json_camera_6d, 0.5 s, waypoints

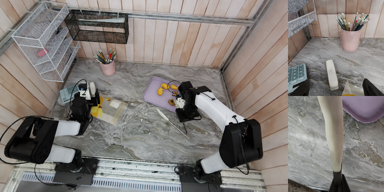R 211 129 813, -2 57 82, 97 -18 15, 5. L -307 -27 860, -8 -71 70, 100 -1 10, 77. Camera 842, 2 -56 -83
{"right": {"position": [0.211, 0.129, 0.813], "rotation": [-0.232, -0.801, 0.552, 0.973, -0.181, 0.146], "gripper": 0.005}, "left": {"position": [-0.307, -0.027, 0.860], "rotation": [0.058, -0.708, -0.704, 0.995, -0.014, 0.097], "gripper": 0.077}}

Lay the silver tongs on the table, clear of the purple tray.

{"right": {"position": [0.232, 0.180, 0.834], "rotation": [-0.660, -0.623, 0.420, 0.752, -0.538, 0.381], "gripper": 0.000}, "left": {"position": [-0.181, 0.037, 0.822], "rotation": [0.593, -0.754, -0.282, 0.788, 0.472, 0.396], "gripper": 0.044}}
